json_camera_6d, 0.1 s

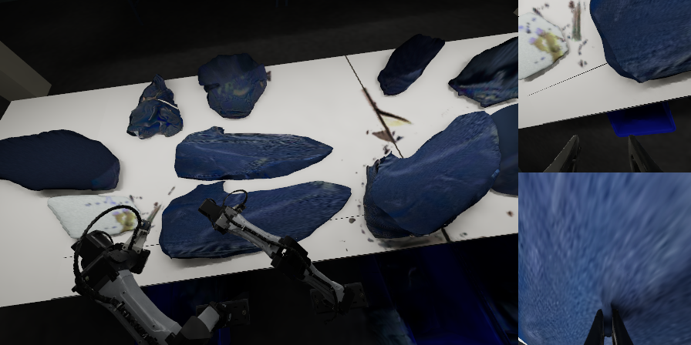R -171 219 915, -24 26 93, 57 82 -8, 9. L -406 273 679, -23 22 95, 93 34 15, 46. Camera 967, -6 -45 -89
{"right": {"position": [-0.171, 0.219, 0.915], "rotation": [0.783, -0.515, 0.348, 0.573, 0.815, -0.083], "gripper": 0.009}, "left": {"position": [-0.406, 0.273, 0.679], "rotation": [0.291, -0.913, 0.287, 0.928, 0.342, 0.147], "gripper": 0.046}}

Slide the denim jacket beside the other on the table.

{"right": {"position": [-0.199, 0.233, 0.922], "rotation": [0.797, -0.419, 0.435, 0.505, 0.858, -0.099], "gripper": 0.000}, "left": {"position": [-0.406, 0.273, 0.679], "rotation": [0.291, -0.913, 0.288, 0.928, 0.342, 0.147], "gripper": 0.047}}
